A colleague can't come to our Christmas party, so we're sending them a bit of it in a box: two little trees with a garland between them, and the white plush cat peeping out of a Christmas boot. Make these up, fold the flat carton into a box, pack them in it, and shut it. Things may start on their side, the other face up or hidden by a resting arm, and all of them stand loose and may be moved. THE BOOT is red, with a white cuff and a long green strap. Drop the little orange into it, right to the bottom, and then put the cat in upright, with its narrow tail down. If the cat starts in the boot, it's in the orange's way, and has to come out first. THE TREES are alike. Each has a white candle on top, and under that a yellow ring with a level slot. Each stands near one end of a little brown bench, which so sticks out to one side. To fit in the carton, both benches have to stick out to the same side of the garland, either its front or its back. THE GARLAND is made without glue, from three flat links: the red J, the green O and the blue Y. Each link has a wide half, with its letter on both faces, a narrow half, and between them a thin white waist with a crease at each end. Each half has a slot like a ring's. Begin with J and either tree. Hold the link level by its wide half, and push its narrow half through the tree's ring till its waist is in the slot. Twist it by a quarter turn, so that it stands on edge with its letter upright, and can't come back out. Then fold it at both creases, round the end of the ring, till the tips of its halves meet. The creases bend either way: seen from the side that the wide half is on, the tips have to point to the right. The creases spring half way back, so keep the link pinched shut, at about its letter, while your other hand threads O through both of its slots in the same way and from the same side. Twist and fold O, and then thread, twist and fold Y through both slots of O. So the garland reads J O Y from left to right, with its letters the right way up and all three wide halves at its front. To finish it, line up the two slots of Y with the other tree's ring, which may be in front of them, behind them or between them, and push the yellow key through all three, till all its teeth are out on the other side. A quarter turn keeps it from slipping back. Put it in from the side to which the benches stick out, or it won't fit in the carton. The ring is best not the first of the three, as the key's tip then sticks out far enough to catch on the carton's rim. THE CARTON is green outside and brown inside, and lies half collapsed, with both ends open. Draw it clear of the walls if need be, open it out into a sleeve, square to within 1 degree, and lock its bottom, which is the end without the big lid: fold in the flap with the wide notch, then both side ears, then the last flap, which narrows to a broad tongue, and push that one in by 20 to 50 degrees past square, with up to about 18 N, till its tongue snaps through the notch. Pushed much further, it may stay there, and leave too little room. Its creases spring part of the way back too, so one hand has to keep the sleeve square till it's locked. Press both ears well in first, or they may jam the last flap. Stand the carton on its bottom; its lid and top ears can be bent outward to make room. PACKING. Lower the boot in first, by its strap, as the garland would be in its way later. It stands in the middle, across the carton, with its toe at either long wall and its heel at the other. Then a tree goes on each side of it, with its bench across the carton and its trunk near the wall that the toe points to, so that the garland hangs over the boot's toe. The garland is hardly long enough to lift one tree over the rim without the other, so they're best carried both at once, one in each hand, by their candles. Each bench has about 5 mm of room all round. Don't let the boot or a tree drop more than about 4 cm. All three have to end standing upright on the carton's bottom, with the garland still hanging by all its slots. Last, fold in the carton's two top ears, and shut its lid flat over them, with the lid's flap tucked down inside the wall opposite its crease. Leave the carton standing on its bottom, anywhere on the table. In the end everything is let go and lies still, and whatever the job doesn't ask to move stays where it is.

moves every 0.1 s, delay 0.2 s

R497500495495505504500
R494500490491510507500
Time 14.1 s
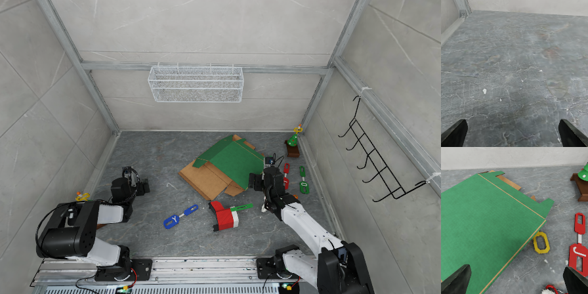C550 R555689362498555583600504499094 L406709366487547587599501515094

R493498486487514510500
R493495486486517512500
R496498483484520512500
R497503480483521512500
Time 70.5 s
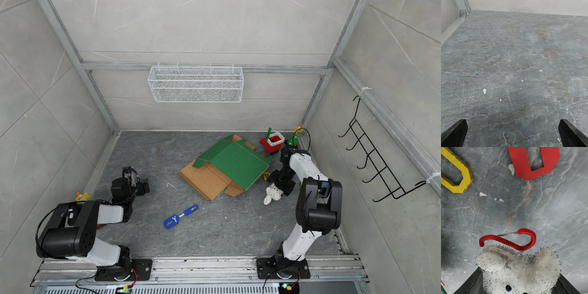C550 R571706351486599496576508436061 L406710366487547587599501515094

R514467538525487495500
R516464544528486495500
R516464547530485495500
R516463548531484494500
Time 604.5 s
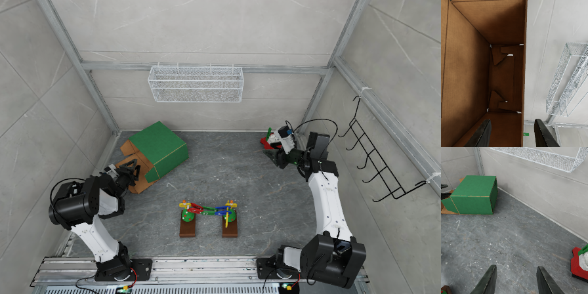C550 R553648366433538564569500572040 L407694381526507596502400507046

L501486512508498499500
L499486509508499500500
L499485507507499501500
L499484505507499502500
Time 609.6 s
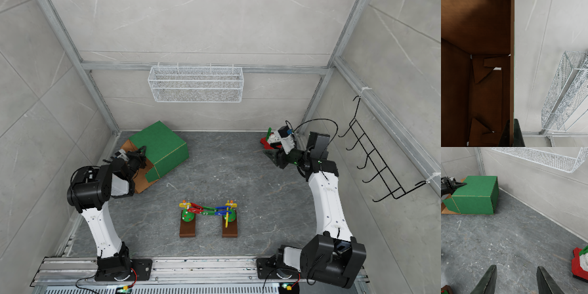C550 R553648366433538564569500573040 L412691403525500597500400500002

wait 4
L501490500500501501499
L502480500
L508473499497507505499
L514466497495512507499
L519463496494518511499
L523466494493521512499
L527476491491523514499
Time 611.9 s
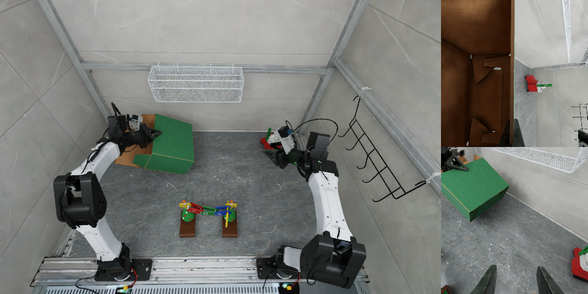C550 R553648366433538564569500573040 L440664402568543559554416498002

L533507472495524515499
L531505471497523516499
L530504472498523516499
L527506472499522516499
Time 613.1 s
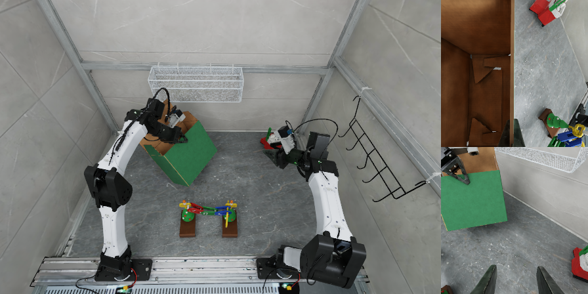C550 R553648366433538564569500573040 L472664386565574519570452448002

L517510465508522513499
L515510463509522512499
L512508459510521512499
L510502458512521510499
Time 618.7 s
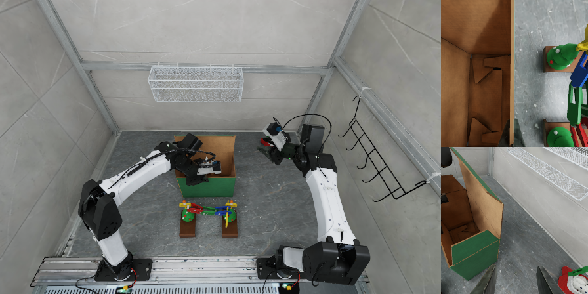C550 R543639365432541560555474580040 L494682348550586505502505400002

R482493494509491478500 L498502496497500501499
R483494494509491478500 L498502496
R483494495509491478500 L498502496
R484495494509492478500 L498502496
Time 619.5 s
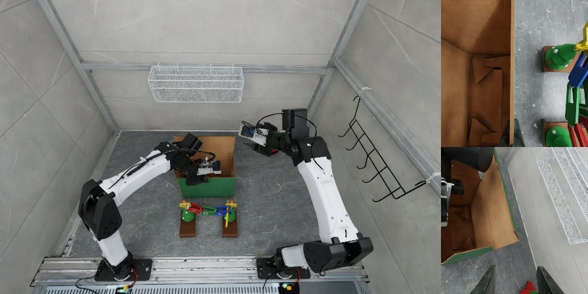C550 R528628362436552556519439577040 L494682347550586504502504400002

R487508502505495483500 L498502497
R489512506503497486500 L499502498
R495514506501500490500 L499502499
R497512507501501493500 L499502500
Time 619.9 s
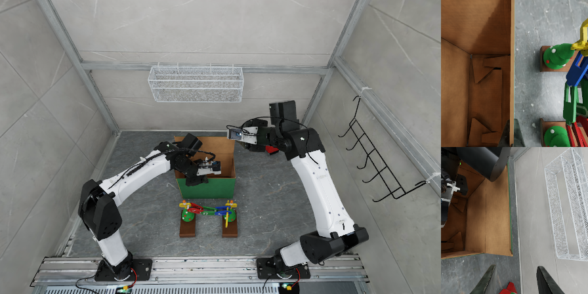C550 R521626362439556556502431572040 L494682346550586503501502400002

R498509506501501496500 L499502502
R497509506501501497500 L500502502
R495510508 L500502503
R494512509 L500502503
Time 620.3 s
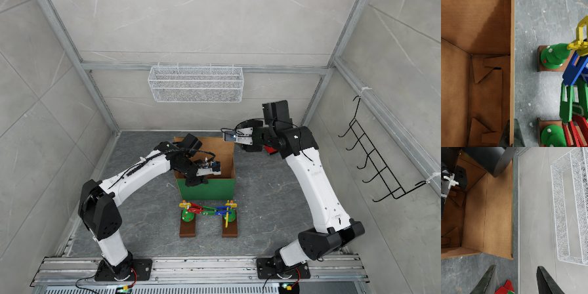C550 R520628363441558556499430572040 L493682346550586502501501400002

R494513509 L500502503
R495512508 L500502503
R497510506 L500502503
R498508505 L500502503
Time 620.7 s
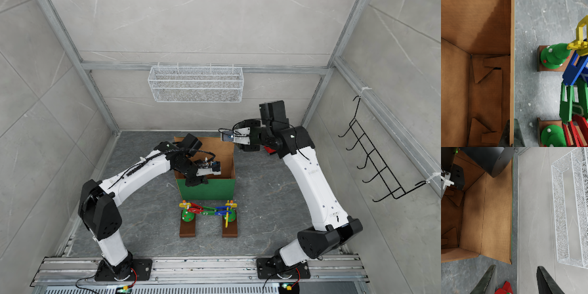C550 R519630365442559556498430571040 L493682346550586502501501400002

R499507504 L500501503
R499508503 L500501503
R499508503 L500502503
R499508503 L500501503
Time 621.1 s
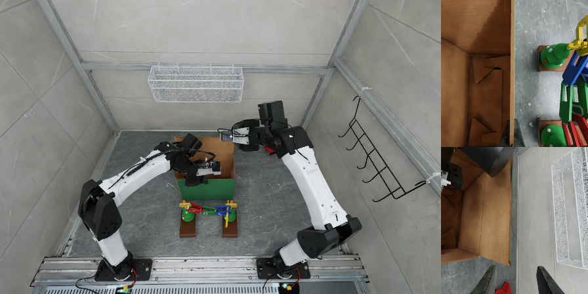C550 R518630365442558557498429571040 L493682346550586501501501400002

R499508503 L500501503
R499508503 L500501503
R499508503 L500501503
R499508503 L500501503
R499508503 L500501503
R500507502 L500501503
R500505502 L500501503
R500504501 L500501503
R500504501 L501501503
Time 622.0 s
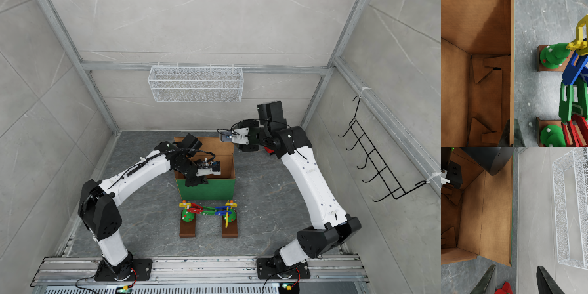C550 R518631366442559556498430571040 L493682345550587501502500400002

R500504501 L501501503
R500504501 L500501503
R500504501 L500501503
R500504501 L500501503
R500503501 L500501503
R499503501 L500501503
R499503501 L500501503
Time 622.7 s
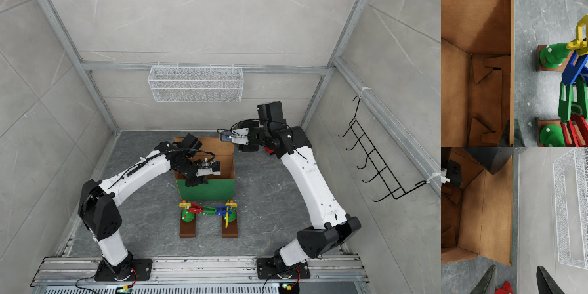C550 R518631366443559557498430571040 L493682345550587501502500400002

R499503501 L500501503
R500503501 L500501502
R500503500 L500501502
R500502500 L500501502
L500501502
L500501503
L500501503
R494505504498500500500 L500501502
R488510508 L500501502
R484514512497500500500 L500501502
R484513513 L500501502
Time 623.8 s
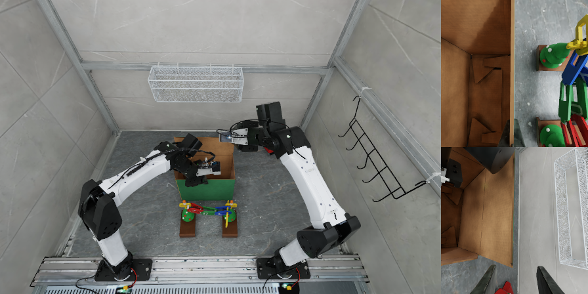C550 R517633366443560555498431572040 L493682345550587501502500400002

R489509511498501501500 L500501503
R492506509 L500501502
R493505508 L500501502
R493505507 L500501502
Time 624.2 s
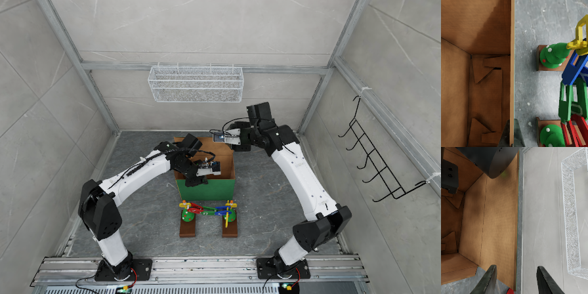C550 R512637370443562554497433574040 L493682345550587501502500400002

R493505506 L500501502
R494506506499501500490 L500501502
R494506507499501500490 L500501502
R494507507499501500494 L500501502
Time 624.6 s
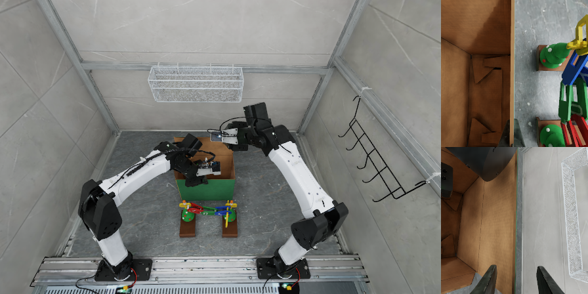C550 R510638371442562554498433574036 L493682345550587501502500400002

R496504506 L500501502
R498501504501500501489 L500501502
R499500502501500501490 L500501502
R499500502500500500494 L500501502
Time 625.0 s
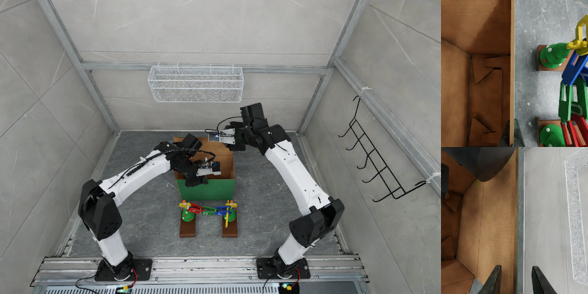C550 R509640373443562553498434575025 L493682345550587501502500400002

hold
hold
R500498500
R500497500500500500490
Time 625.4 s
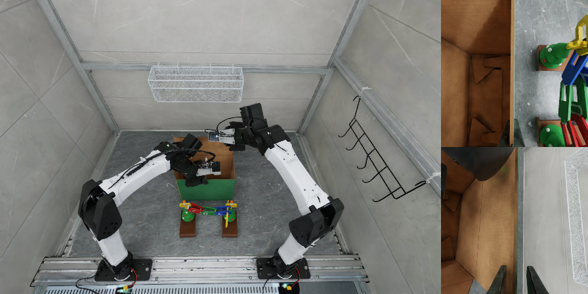C550 R509641373443562553498434575020 L493682345550587501502500400002

R500497500500500500490
R500497500500500500494
R500497500
R500496499
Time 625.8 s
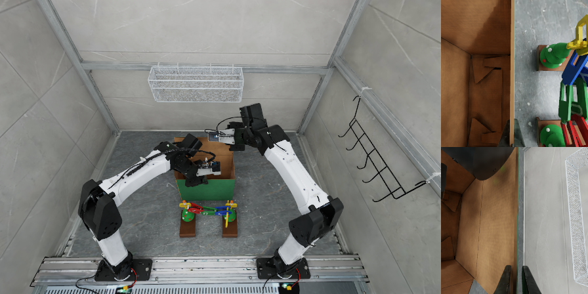C550 R509641373443562553498434575010 L493682345550587501502500400002

R501497499
R501498499500500500490
R501498499500500500490
R501498499
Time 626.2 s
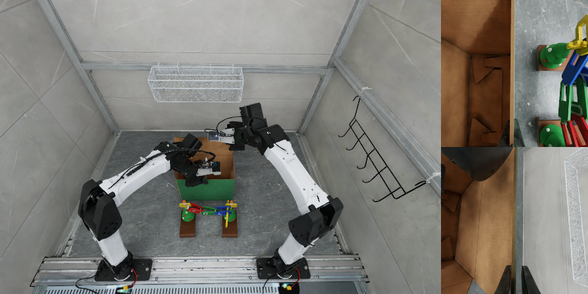C550 R509641373443562553498434575002 L493682346550587501502500400002

R501498499
R500498499
R501498499
R501498499
R501498499
R500498499
R501498499
R501498499
R501498499
R501498499
R501498499
R500498499
R501498499
R501498499
R501498499
R500498499
R501498499
R500498499
R501498499
R501498499
R501498499
R501498499
R501498499
R500498499
R500498499
R500498499
R501498499
R500500513501500500498
R500502527502500500498
R500506538503500500498
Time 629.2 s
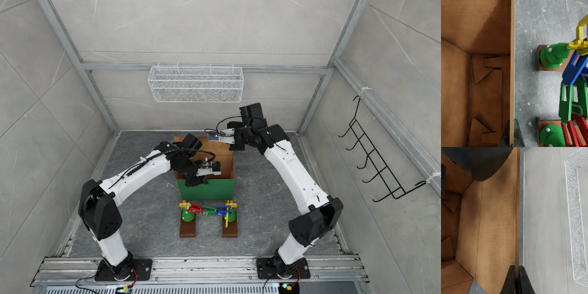C550 R508641373443562553498434575002 L493682346550587501502500400002

R499511546505500501498
R499518546505500501498
R499523545505500501498
R499519533
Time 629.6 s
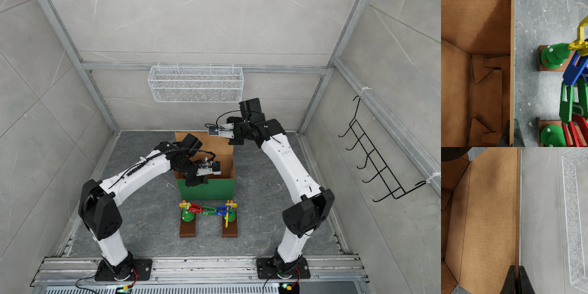C550 R508642384443561555498432573002 L493682346550587502502501400002

R499522528
R499523524
R499525524501500500498
R499523520
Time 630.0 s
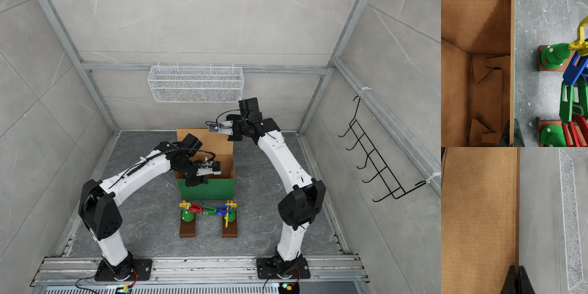C550 R508647392443559557498430571002 L493682346550587502502501400002

R499523517
R499523515
R499524515
R499525515500500500498
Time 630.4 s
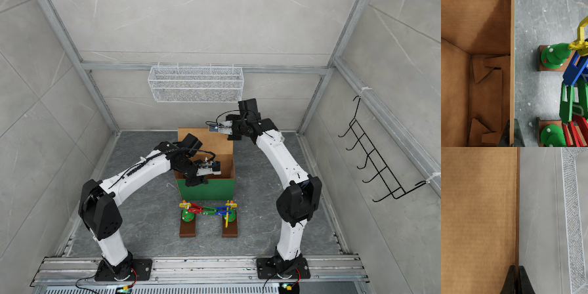C550 R508650395443559557498429570002 L493682346550587502502501400002

R499524514
R499524513
R499523512
R499523511
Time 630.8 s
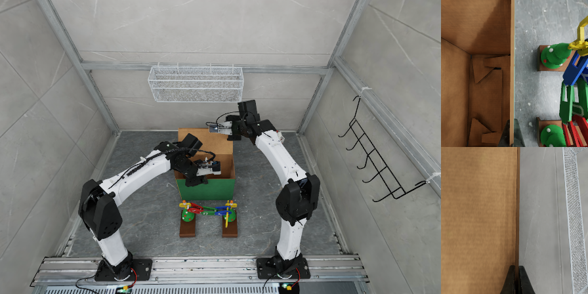C550 R508652397442558558498428570002 L493682346550587502502501400002

R499522510500500500498
R499520509500500500523
R499519508499500500523
R499516506499500500517
